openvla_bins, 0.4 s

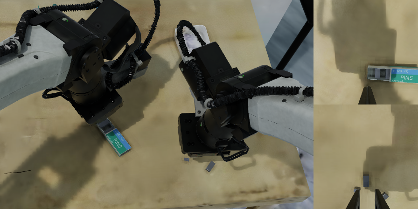R 75 74 750, -16 35 92, 98 -3 18, 20. L -107 4 738, 1 32 95, 61 75 -26, 0. Camera 703, 14 -50 -85

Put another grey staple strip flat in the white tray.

128 130 130 127 128 128 54 128 128 128 128 128 128 0
